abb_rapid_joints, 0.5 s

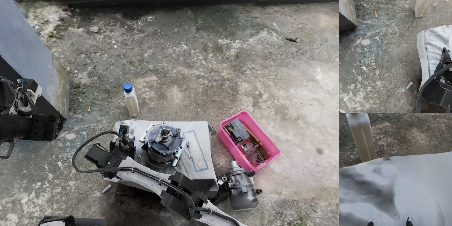R joints 66 161 141 -48 56 64, 364 166 252, 84 -15 -52, -17 -99 1, 27. L joints 12 77 99 -84 6 12, 274 355 549, 49 1 -87, -1 -100 -2, 92. Camera 37 -3 1085, 49 1 -87, 6 -100 2
T_ROB_R: MoveAbsJ [66.3,161.3,140.6,-48.4,56.5,64.2], vmax, fine, tool0;
T_ROB_R: g_MoveTo 27.3;
T_ROB_L: MoveAbsJ [12.2,76.5,98.9,-84.2,5.6,12.3], vmax, fine, tool0;
T_ROB_L: g_MoveTo 91.8;

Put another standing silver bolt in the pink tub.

T_ROB_R: MoveAbsJ [66.4,160.6,139.3,-47.5,57.4,63.8], vmax, fine, tool0;
T_ROB_R: g_MoveTo 0.0;
